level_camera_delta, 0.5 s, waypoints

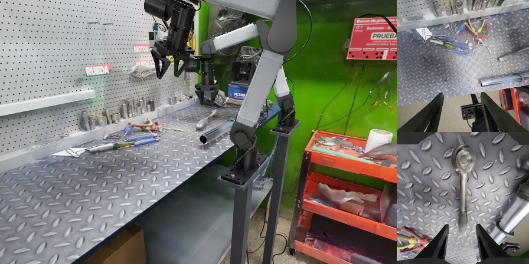R 42 258 1057, 1 100 -1, 94 -2 -35, 50. L -90 85 718, -30 91 29, 69 0 72, 65. Camera 352, 0 36 93, 100 0 0

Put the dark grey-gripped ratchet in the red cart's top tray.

R506574501499500500501 L500500500500500500501
